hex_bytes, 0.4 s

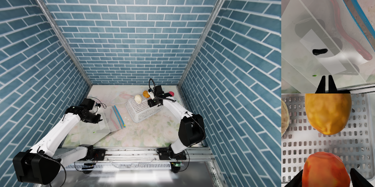R 111 665 445, -23 88 42, 89 1 46, 72. L -341 674 275, 6 98 18, 99 -3 -14, 6. Camera 801, 0 77 64, 100 -1 0

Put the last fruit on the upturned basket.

9D88D95E47F07F880A06A800800800800800800EF7
